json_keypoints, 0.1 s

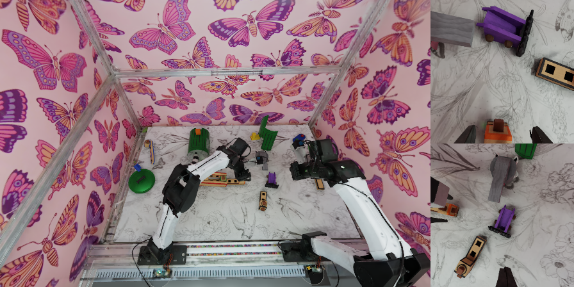R 272 -252 228, 51 16 -84, 21 -98 -6, 0. L 327 -91 85, -2 -57 -82, -99 -9 8, 52. Camera -105 73 888, 62 0 -78, -2 -100 -1
{"right": {"points": [210.6, -271.4, 329.4, 270.3, -241.9, 229.0, 274.5, -261.4, 227.8]}, "left": {"points": [329.0, -23.5, 184.0, 291.1, -94.4, 88.1, 362.1, -88.1, 82.0]}}

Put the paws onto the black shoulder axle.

{"right": {"points": [201.8, -285.4, 320.4, 268.1, -266.4, 221.7, 270.4, -286.3, 221.4]}, "left": {"points": [332.0, -47.3, 163.2, 285.9, -121.7, 73.7, 357.1, -128.1, 70.9]}}
